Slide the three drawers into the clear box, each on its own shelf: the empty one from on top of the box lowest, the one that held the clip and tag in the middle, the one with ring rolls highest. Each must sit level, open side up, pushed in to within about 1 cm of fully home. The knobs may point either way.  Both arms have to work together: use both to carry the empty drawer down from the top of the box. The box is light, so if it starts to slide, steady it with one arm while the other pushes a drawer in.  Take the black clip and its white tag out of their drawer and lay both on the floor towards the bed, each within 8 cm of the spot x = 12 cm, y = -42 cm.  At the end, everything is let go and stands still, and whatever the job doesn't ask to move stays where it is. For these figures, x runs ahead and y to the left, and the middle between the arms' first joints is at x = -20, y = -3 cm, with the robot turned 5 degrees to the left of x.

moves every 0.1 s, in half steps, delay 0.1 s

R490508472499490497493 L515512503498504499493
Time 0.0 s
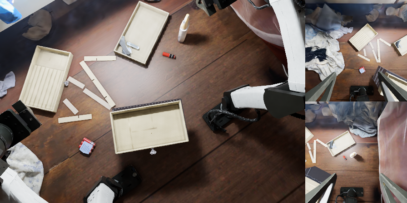C579 R543641348472588539583501556094 L419641266473587541582499557094

R481518445499480494493 L529522502497508498493
R475524421497472493495 L541530503494510498500
R482508436501478496500 L534512503499508502500
R487506436502478494492 L532504502501506506493
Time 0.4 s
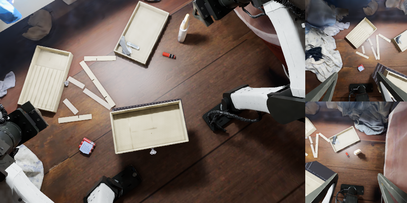C579 R540645343471589534578501562087 L422646267478590538584497554088

R487516429500476493492 L533508500501506506493
R481528411498470489500 L542518501499508504500
R493518431499478490500 L531510501501504503500
R495516435499480490492 L529508502502504504493
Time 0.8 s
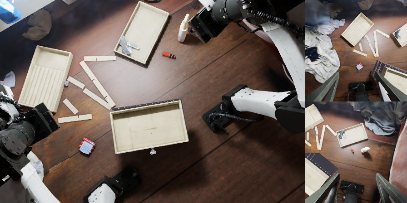C579 R535647333467590530568500573080 L428650267481591537587498550082

R495520430498482489492 L531512504502504504493
R489530414494476487500 L542520501499508502500
R499520435495486490500 L531510501501504503500
R503520437497488491492 L528510501502504504492
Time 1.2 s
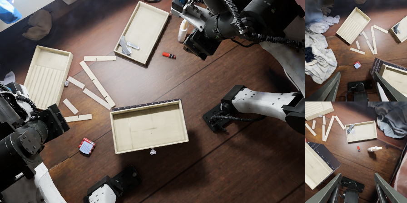C579 R530650320466591524553498585072 L435654268484592535589499545075

R500524433498486489492 L531514501501506503492
R494530415496478488500 L539520502499508502500
R502520442498488489500 L528510501
R504520446498492489493 L528512501502504504493
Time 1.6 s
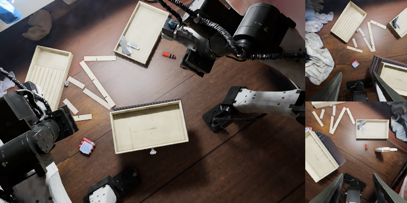C579 R526653309466592517540498592065 L440658268487593533592499540068

R503522440499490490493 L531514501502504504493
R498530422499482487500 L539522502501506503500
R506522447499490490500 L528512501
R506520451501494491493 L525512502501502503492
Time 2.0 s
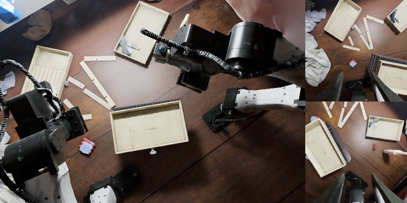C579 R523657297468594511527498596059 L446662269489594531593500536062

R502522446501492491493 L528512501501504503492
R495528427499484490500 L538520501499508502500
R496522452501494491500 L527512499
R492524454503496492493 L524512499502502501494
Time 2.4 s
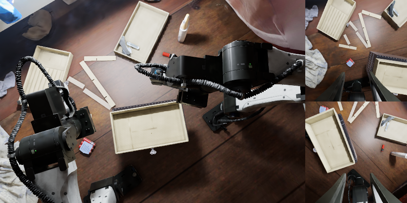C579 R522659286470595506516498599052 L451666269491595529595500531055

R486526448503492492493 L526510500502502501494
R483530431502484494500 L534516499500506500500
R486524452502492494500 L525510498
R484524451502492497494 L524510496502502501494
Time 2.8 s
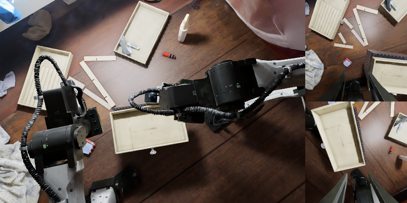C579 R520663276474596503506499600046 L456670270493596527596500527049

R481524445502490497494 L525510498501502503494
R478530428502482494500 L533514497499504502500
R482526450502490494500 L521508497
R482524450501490496493 L519510496500502500495
